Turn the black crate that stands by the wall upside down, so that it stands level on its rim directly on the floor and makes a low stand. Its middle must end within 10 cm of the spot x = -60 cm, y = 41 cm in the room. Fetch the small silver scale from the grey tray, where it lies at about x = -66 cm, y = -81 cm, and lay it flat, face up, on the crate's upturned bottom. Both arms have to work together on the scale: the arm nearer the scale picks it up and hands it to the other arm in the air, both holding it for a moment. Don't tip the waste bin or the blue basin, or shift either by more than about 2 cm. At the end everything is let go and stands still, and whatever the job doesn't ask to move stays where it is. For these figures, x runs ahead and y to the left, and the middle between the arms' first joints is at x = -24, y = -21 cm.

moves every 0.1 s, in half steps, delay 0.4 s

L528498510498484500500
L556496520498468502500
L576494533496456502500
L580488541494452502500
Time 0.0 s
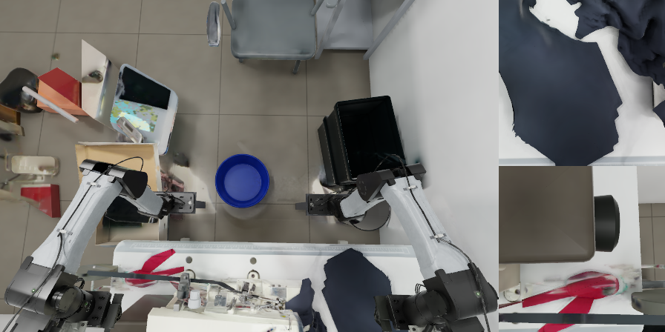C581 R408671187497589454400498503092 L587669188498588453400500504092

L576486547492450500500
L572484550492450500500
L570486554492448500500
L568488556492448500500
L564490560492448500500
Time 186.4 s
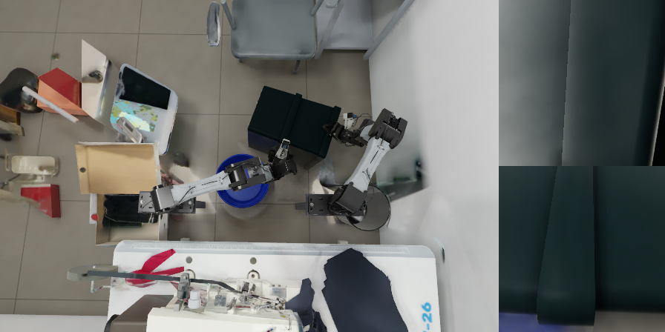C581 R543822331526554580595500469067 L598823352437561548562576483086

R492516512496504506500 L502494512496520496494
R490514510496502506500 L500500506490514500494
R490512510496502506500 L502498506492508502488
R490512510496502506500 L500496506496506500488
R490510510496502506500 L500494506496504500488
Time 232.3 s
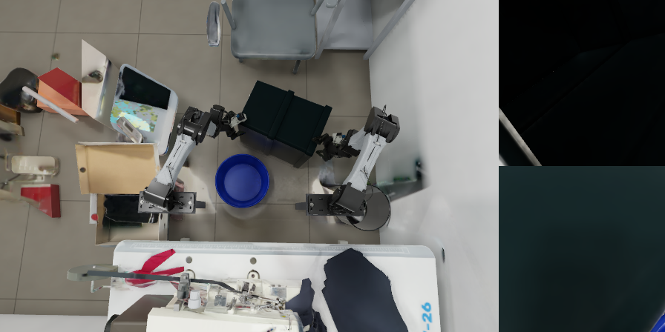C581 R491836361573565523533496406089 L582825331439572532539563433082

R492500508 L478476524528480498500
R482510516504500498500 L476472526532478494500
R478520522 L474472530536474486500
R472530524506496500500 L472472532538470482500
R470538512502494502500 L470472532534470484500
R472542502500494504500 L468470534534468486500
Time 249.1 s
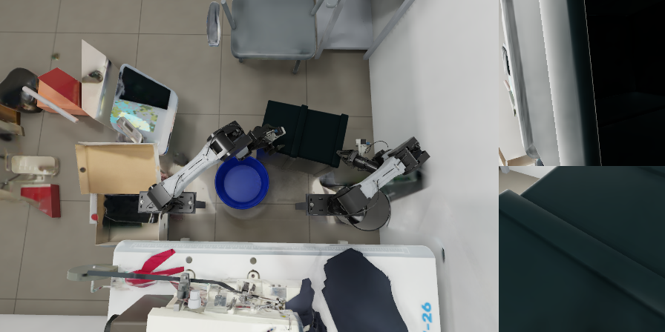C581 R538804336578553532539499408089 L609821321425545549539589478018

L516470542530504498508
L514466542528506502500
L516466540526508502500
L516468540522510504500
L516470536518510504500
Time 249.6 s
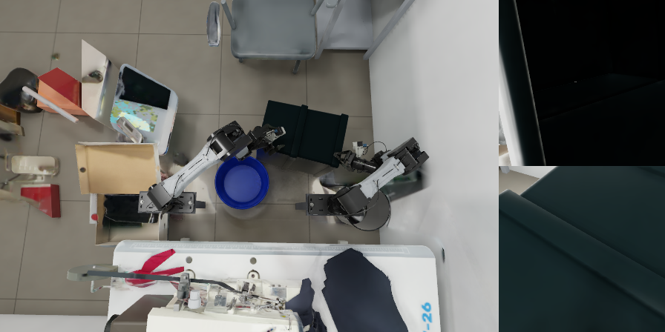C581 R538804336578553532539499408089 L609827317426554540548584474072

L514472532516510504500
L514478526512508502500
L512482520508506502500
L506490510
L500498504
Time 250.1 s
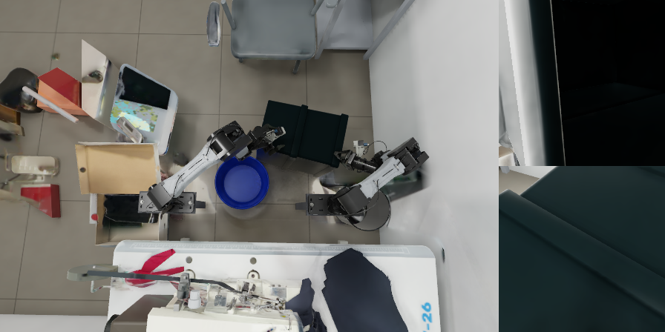C581 R538804336578554532539499408089 L609825319426551544547586480073

hold
L498502498
L498502498
L498502498
L498502498
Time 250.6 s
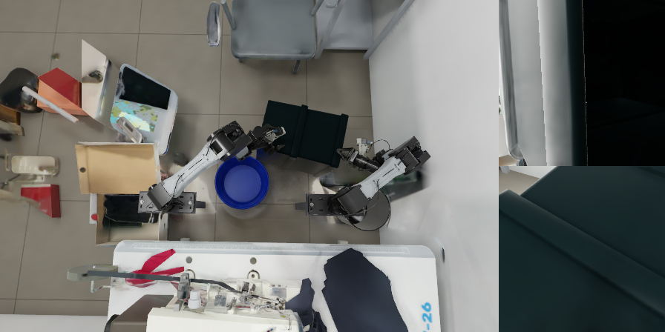C581 R538804336578554532539499408089 L611822322427548550546587484073

L498502498
L498502498
L498502498
L498502498
R472504492498496504500 L498502498
R442510484496490508500
R438512482494490510500
R428518480492488512500
R420516483492484512500
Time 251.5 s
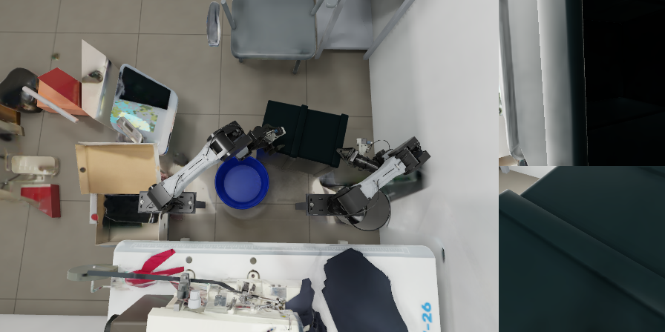C581 R537804336578554532539499408089 L611822322427548550546587483073

R428512490494484508500
R426524493494484510500
R422536491494484510500
R432536494494488508500
R436558494494490508500
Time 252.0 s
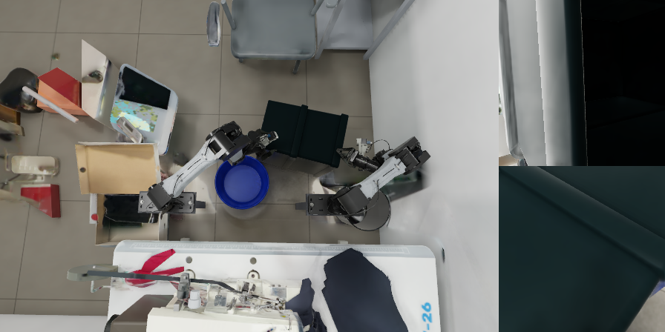C581 R527806330573560533543498410089 L611823322427548549546587483073

R434586488492490510500
R436594480492492512500
R440608478492494512500
R452606488494496506500
R460592492496498504500
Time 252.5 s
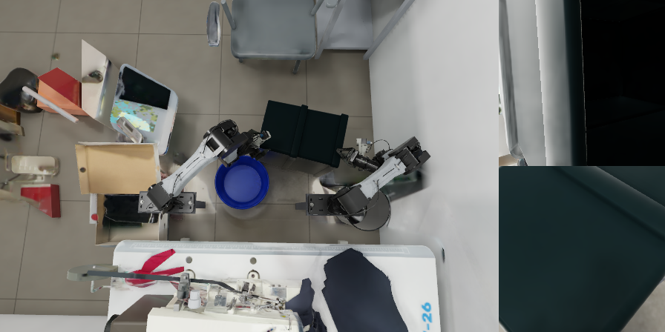C581 R519808331570561538549499413089 L611823322427548549546587483073

R458596488494498506500
R466594484494500506500
R470594484494500506500
R464578476492500508500
R466572476492500508500
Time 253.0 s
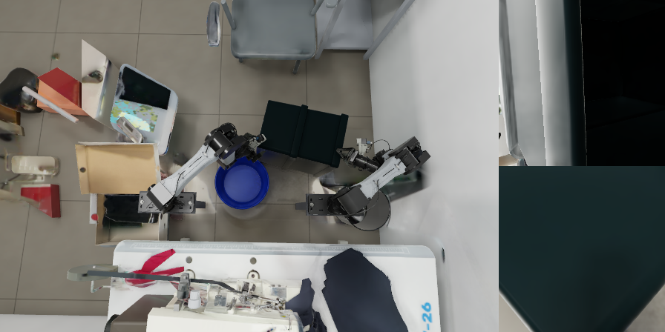C581 R514822332567563539552499414089 L611823322427548549546587483073

R470568478494500508500
R472568480494500508500
R466568474492500508500
R466564472492500508500
R466562472494500508500
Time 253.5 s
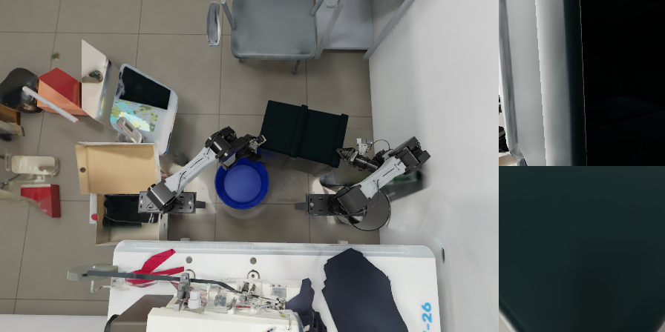C581 R515831333567562540552499415089 L611823322427548549546587483073

R466560472494500508500
R466560472492500508500
R466560472492500508500
R466552472494500508500
R466546472494500508500
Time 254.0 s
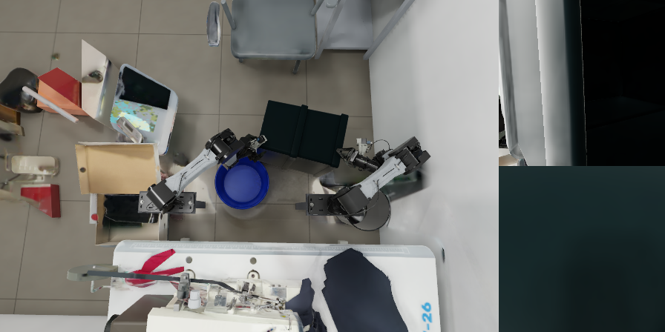C581 R516836335568562540552499415089 L611823322427548549546587483073

R466542470494500508500
R466542470494500508500
R464542472494500508500
R464542472494500508500
R468538474494500508500
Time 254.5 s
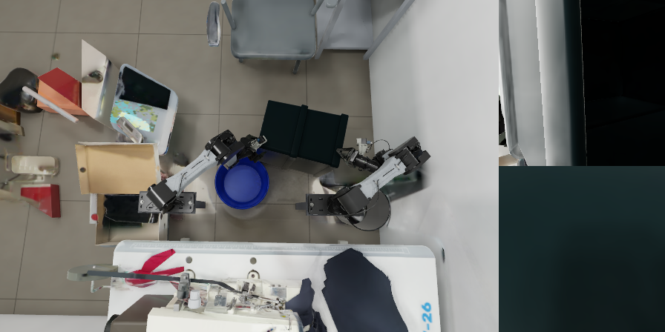C581 R517838335568562540552499414089 L611823322427548549546587483073

R478524482496500504500
R490508494
R498500502
hold
R498498504
R498498504
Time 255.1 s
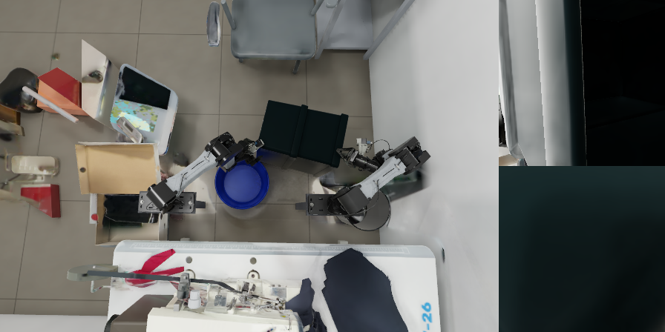C581 R513844331565565538552498414089 L611823322427548549546587483073

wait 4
R500498500500500500495
R500500500500500500495
R500500500500500500495
R500500500500500500495
R500500500500500500495
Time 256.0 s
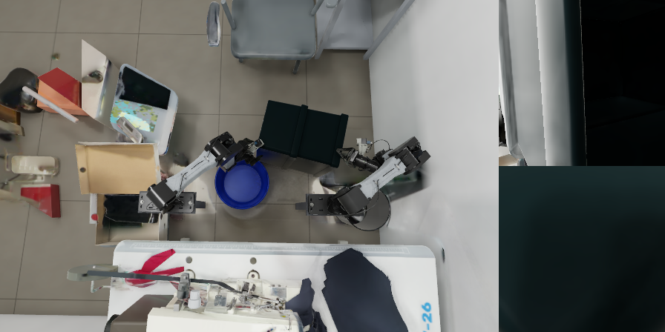C581 R512844331565565538552498415088 L611823322427548549546587483073

R500500500500500500495
R500500500500500500495
R500500500500500500495
R500500500500500500495
R500500500500500500495
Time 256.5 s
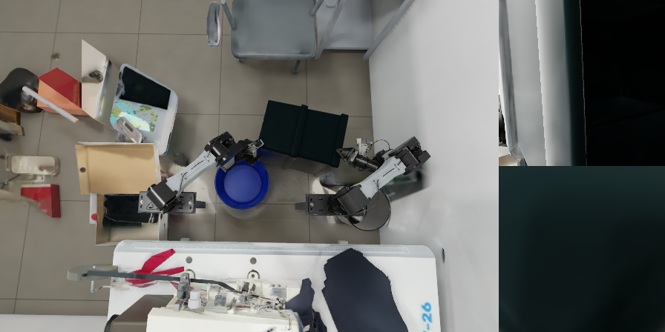C581 R512844331565565538552498415079 L611823322427548549546587483073

R500500500500500500495
R500500500500500500495
R500500500500500500495
R500500500500500500495
R500500500500500500495
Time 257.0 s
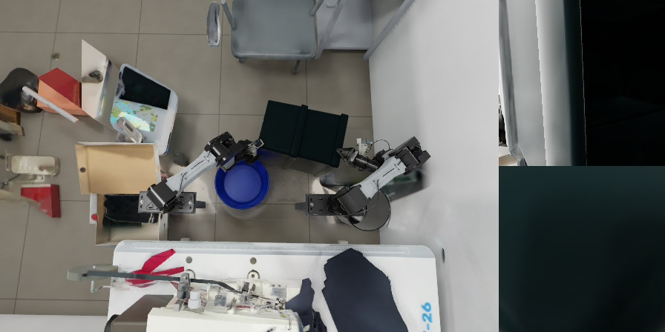C581 R512844331565565538552498415070 L611823322427548549546587483073

R500498500500500500495
R500500500500500500495
R500500500500500500495
R500500500500500500495
R500500500500500502495
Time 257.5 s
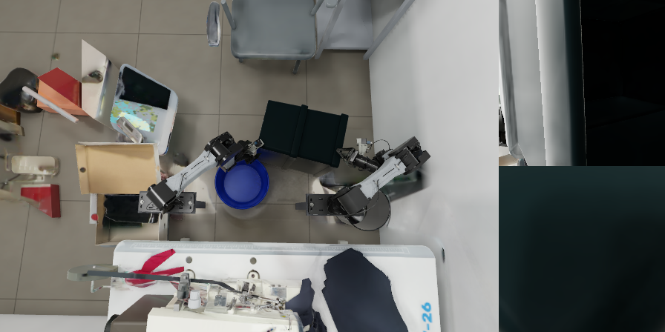C581 R512844331565565538552498415060 L611823322427548549546587483073

R500500500500500500495
R500500500500500500495
R500500498500500500495
R500500498500500500495
R500500500500500500495
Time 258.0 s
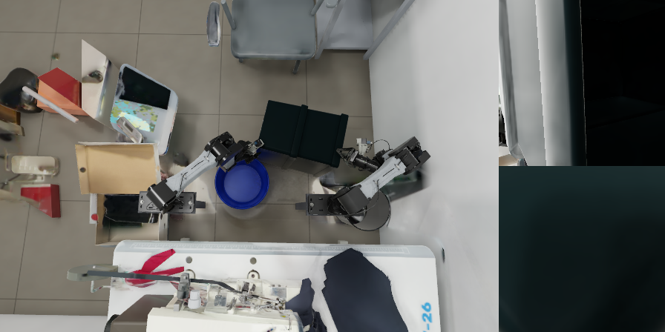C581 R512844331565565538552498414051 L611823322427548549546587483073

R500500498500500500495
R502500498500500500495
R500500498500500500495
R500500498500500500495
R500500498500500500495
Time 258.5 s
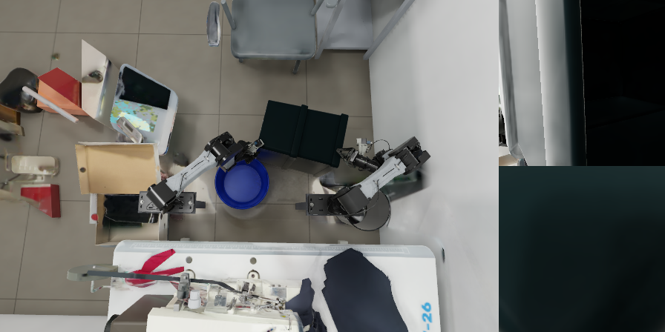C581 R512844331565565538552498414042 L611823322427548549546587483073

R502500498500500500495
R502500498498500500495
R502500500500500500495
R502500500500500500495
R502500500500500500495
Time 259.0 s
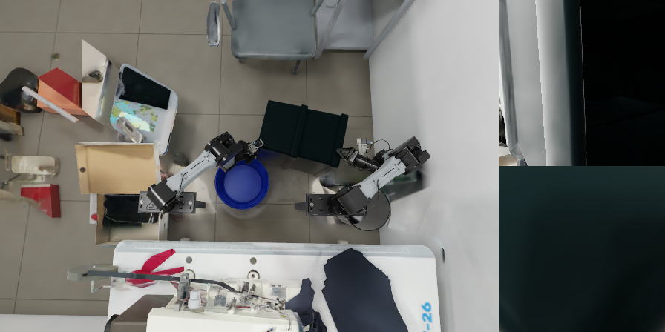C581 R512844331565565538552498414033 L611823322427548549546587483073

R502500500500500500495
R502498502500500500495
R502498502500500500495
R504498504500500500495
R504498504500500500495
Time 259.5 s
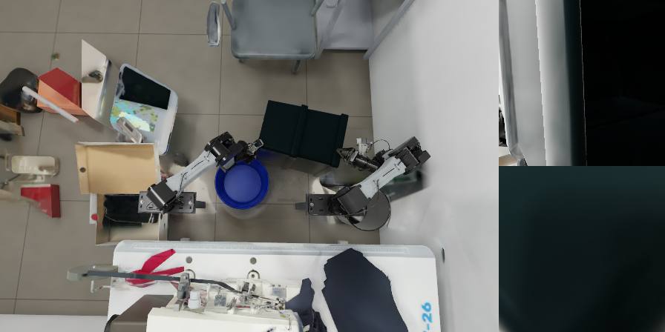C581 R512844331565566538552498415026 L611823322427548549546587483073

R504496504500500500495
R506496504500500498495
R506496506500500498495
R506496504500500498495
R506496504500502498495
